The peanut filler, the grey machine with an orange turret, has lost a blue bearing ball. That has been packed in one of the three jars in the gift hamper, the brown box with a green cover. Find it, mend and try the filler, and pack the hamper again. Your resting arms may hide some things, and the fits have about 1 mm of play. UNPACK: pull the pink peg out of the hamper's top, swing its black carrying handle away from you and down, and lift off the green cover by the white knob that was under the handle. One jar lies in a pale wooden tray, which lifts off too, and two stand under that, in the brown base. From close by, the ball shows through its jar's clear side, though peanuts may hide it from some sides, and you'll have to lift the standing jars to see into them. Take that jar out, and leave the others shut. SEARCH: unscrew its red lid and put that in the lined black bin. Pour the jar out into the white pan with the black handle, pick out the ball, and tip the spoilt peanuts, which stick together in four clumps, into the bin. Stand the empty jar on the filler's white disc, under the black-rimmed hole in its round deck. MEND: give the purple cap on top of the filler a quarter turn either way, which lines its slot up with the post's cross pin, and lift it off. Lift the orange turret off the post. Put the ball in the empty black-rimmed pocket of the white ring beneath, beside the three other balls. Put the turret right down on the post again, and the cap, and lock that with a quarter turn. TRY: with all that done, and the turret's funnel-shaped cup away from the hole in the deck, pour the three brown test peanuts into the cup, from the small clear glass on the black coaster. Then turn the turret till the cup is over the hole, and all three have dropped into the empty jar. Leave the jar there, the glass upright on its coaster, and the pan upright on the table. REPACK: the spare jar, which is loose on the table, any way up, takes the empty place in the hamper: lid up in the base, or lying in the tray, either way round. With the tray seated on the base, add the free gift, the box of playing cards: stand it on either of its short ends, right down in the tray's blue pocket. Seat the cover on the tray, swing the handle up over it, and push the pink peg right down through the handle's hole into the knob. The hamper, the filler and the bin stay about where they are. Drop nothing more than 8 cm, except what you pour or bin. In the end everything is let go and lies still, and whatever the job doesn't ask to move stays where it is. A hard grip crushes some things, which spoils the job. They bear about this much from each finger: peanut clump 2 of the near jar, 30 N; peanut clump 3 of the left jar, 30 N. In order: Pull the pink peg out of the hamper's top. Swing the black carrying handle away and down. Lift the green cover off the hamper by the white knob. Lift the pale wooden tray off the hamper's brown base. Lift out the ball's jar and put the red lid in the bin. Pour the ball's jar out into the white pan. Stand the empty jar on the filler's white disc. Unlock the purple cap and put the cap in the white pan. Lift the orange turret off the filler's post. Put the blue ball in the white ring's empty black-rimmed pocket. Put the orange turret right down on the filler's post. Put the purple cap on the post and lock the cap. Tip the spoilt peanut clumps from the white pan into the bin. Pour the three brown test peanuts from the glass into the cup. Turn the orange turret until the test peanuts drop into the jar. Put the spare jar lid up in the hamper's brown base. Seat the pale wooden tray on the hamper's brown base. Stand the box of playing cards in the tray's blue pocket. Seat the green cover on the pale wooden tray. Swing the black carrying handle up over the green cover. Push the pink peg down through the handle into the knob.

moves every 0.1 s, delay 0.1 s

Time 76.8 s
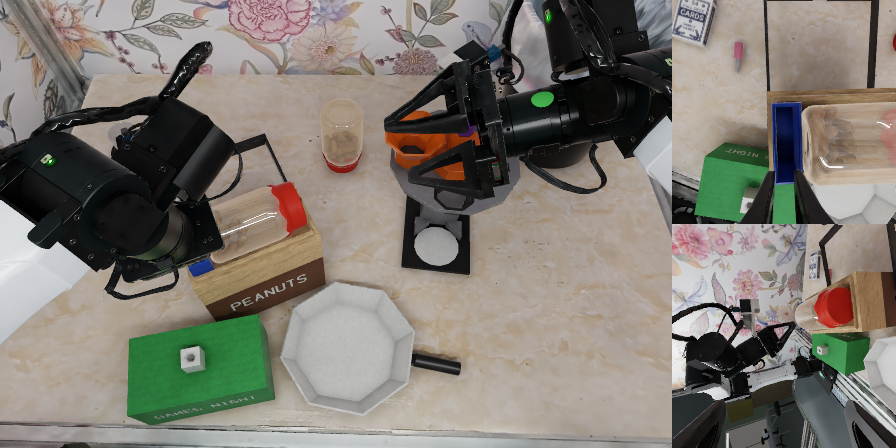C560 R513593329406534499534594502088 L450623317489592538593496538017

L492498501502497504500
L493499501501498504500
L495499501501499503500
L497500500
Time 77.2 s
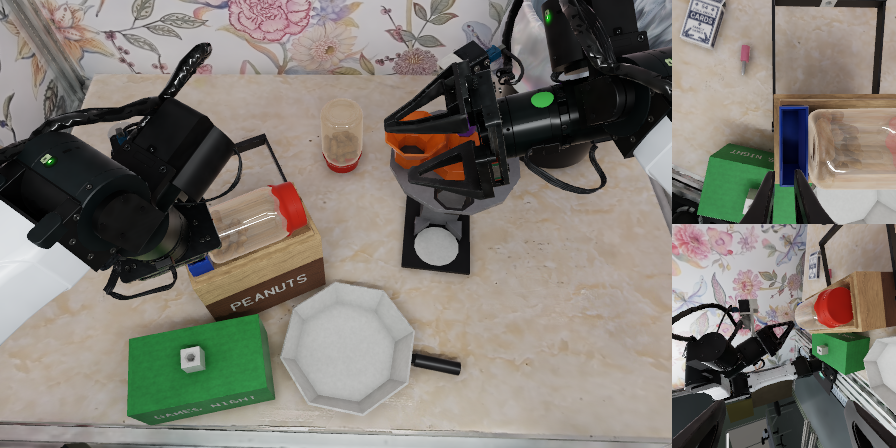C560 R513593329406534499534594502088 L448623317485591538592498540017

hold
hold
hold
hold
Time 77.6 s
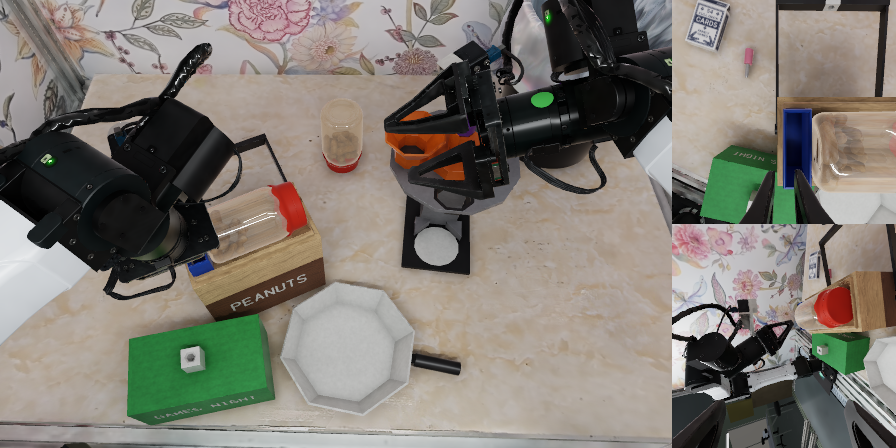C560 R513594329406534499534594502088 L448623318484591539591499540017

L500505501
L499508503
L498516506
L498521508
L497521509
L498516509
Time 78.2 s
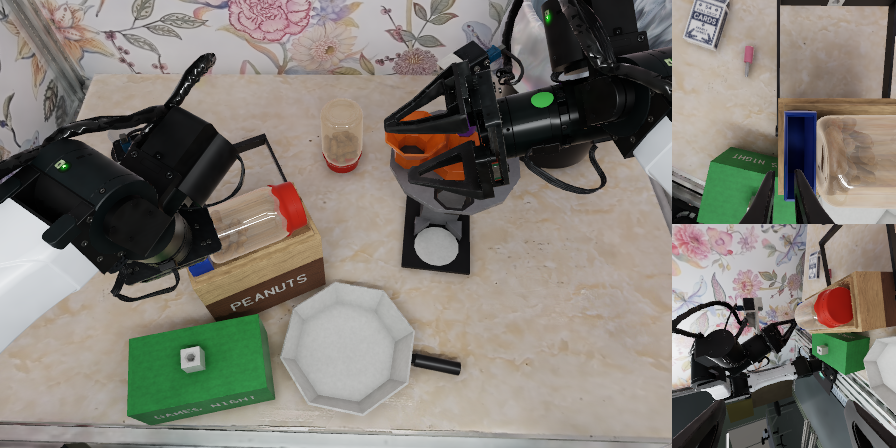C560 R513594329406534499534594502088 L447628319483591538591500541017

L500513509
L500513508
L500513507
L499512506
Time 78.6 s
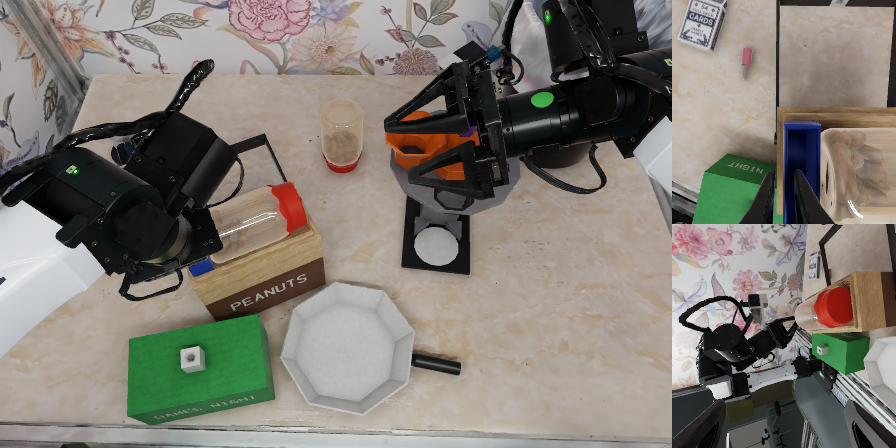C560 R513594329406534499534594502088 L447630320483591539591500541017

L500512505
L500512505
L500510503
L500508503
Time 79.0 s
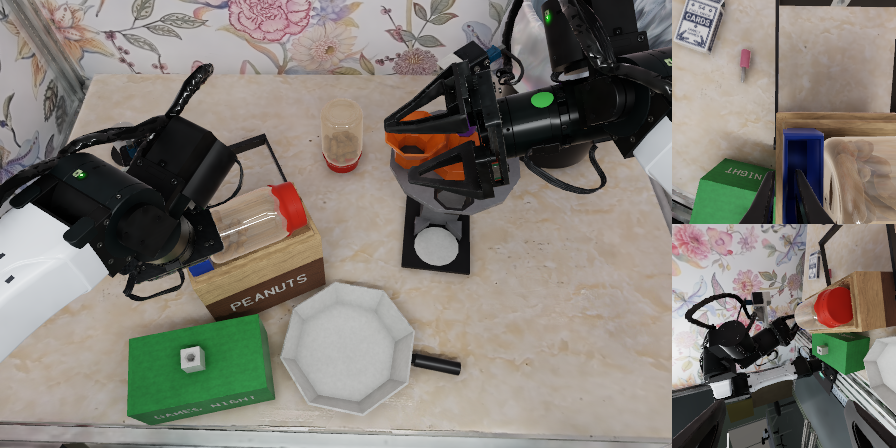C560 R513594329406534499534594502088 L446632322483590539591499541017

L501506502
L501506501
L501506500499501499484
L501506500499501499484
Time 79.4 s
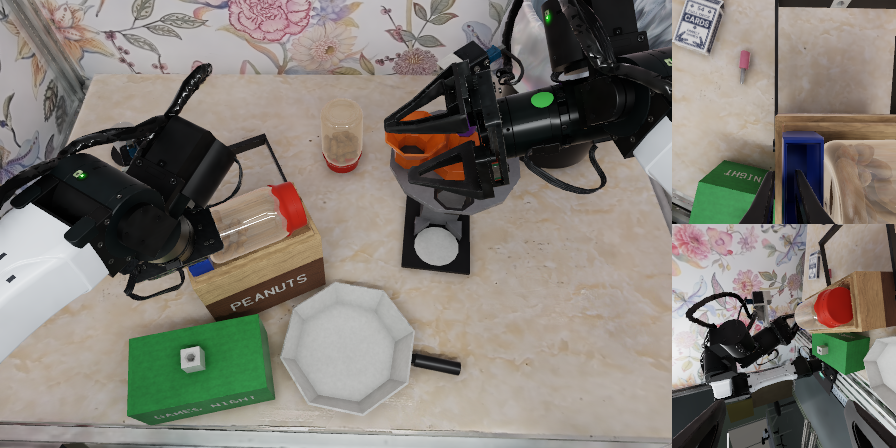C560 R513594329406534499534594502088 L446633322483590540591499541004

L501506500
L501505500
L501505500
L501505500
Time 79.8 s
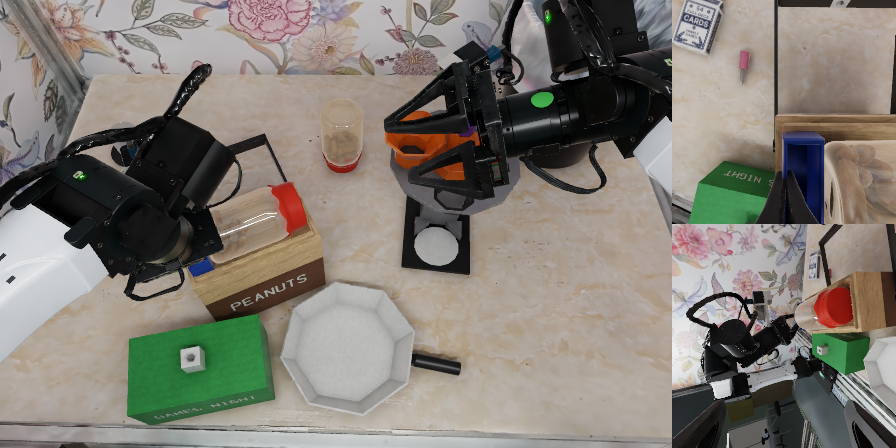C560 R513594329406534499534594502088 L446633322483590540591499540003

L501505500
L501505500
L501505500
L501505500
L501505500
L501505500
L501505500
L501505500
L501505500
L501505500
L501505500
L501505500
L501505500
L501502500
L500499500
L500489500500500500498
L500479500
L500467500
L499457499
L499453498
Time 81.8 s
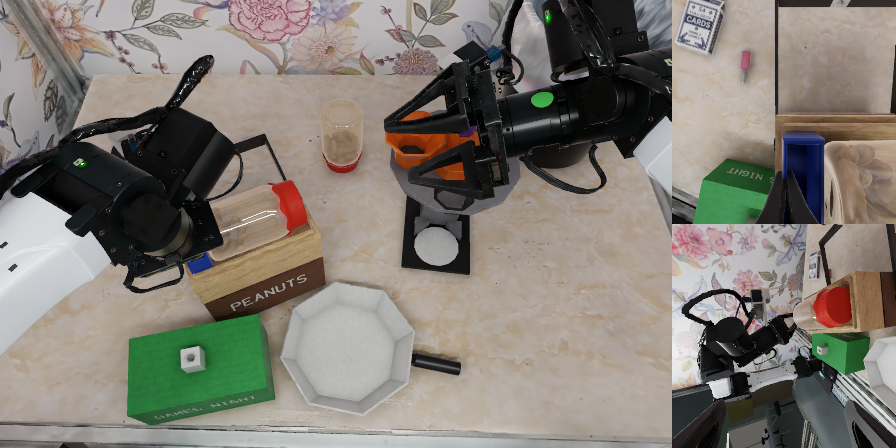C560 R513594329406534499534594502088 L446629322482591537592502540003

L499455498504499499498
L498461499504499499498
L496465499504499499498
L491464499504499499498
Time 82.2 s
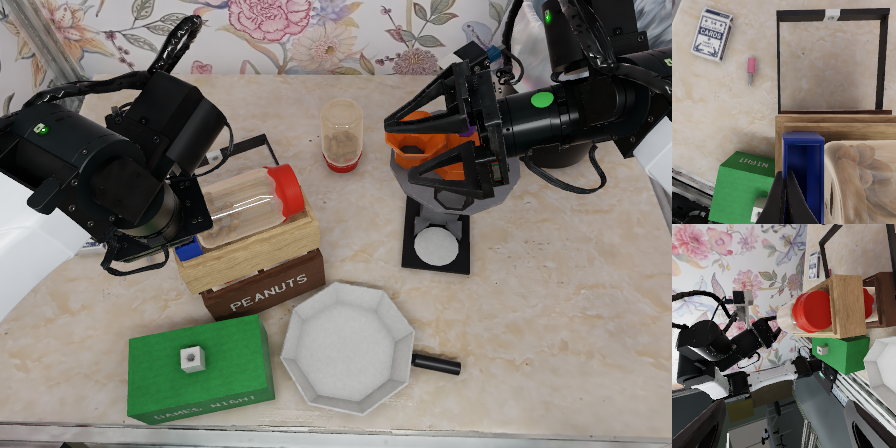C560 R513594329406534499534594502088 L446620322482591537592502539003

L486462498505499498498
L476463496505499498498
L468466493506499498498
L471470492506500498498
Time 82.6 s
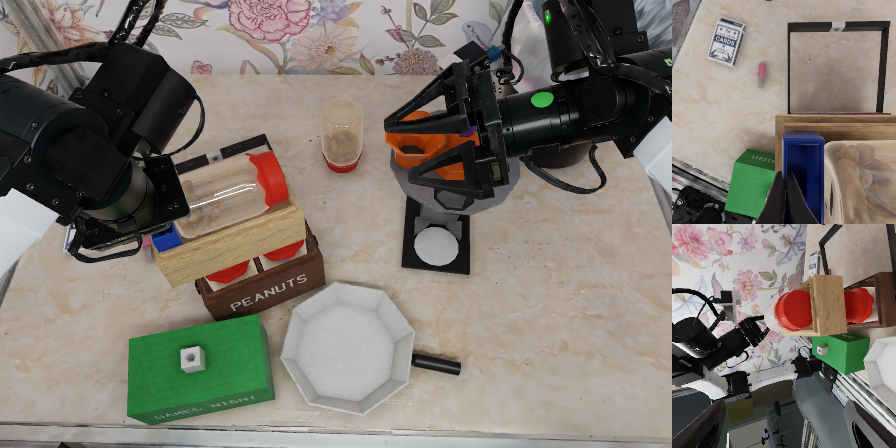C560 R513594329406534499534594502088 L439614321481592535591504541003

L468471488508501498498
L467473487509502497498
L462476487509501497498
L474481491508502498498
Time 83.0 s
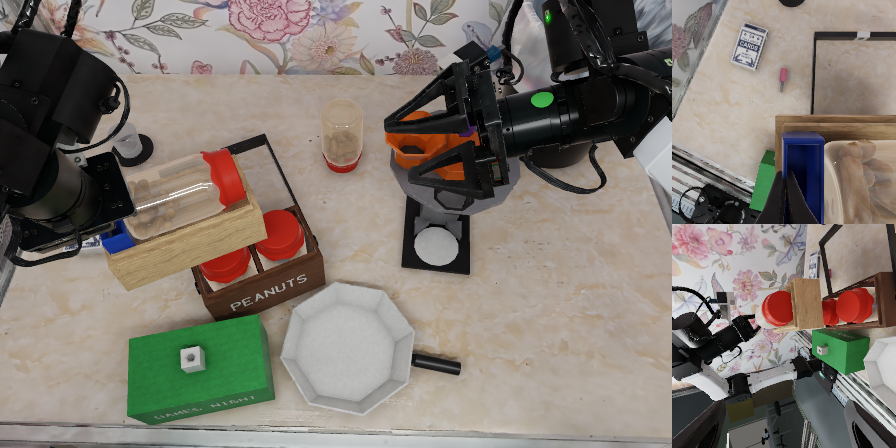C560 R513594329406534499534594502088 L428610318481592535590503542003

L477487493507503499498
L475491493507504499498
L467492491508503498498
L475487496510502499498
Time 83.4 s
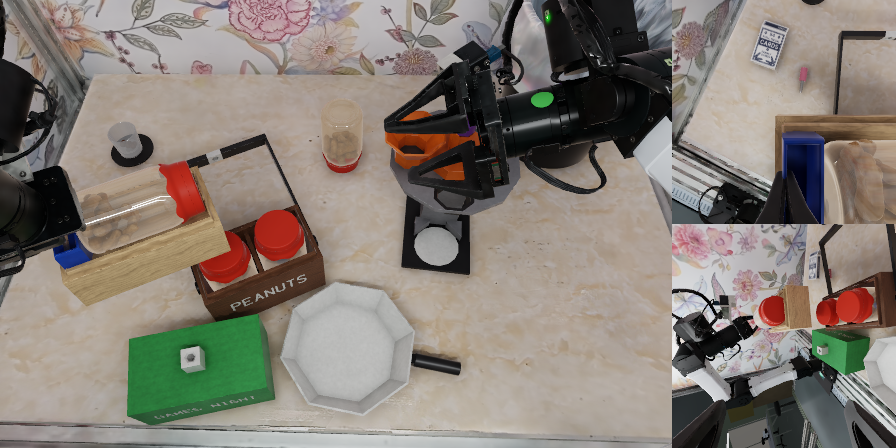C560 R513594329406534499534594502088 L414612313480593532590504544003

L478489498511504499498
L478496500511505500498
L471502497510504499498
L479496501510504501498
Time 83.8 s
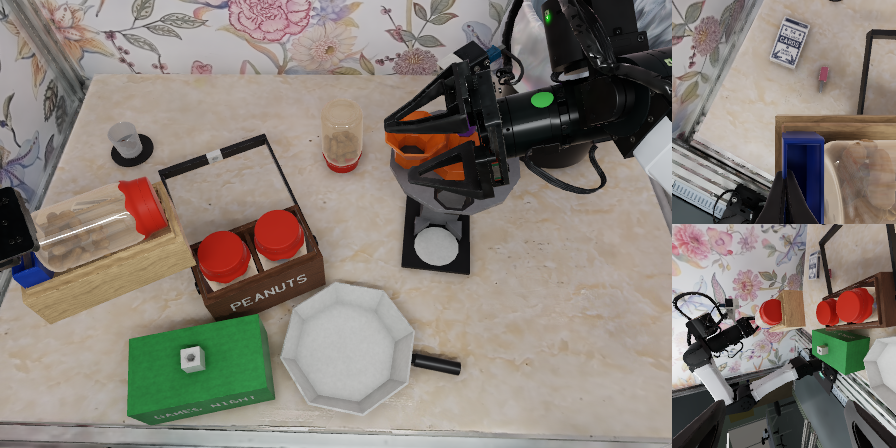C560 R513594329406534499534594502088 L404615308481593531589504546003

L485499506511506501498
L488507510512507501498
L485516507511506500498
L486520509511505501498
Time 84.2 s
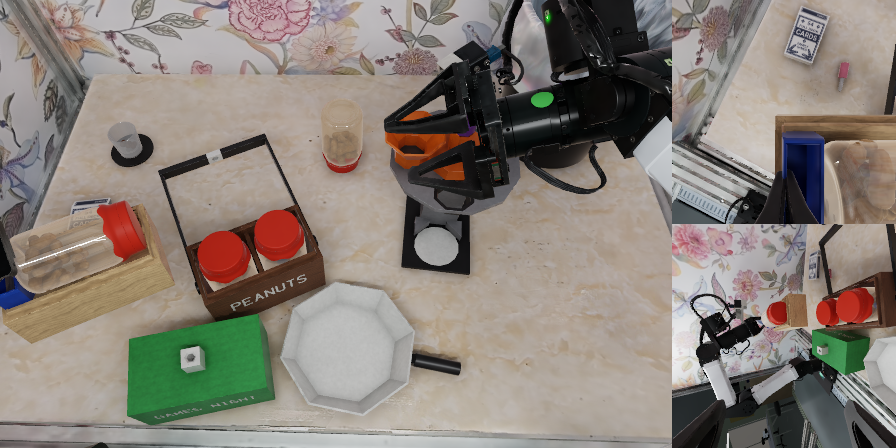C560 R513594329406534499534594502088 L399622306482594530590503544003

L491521515512506501498
L495521519513507502498
L497522521513506502498
L498521522514505502498
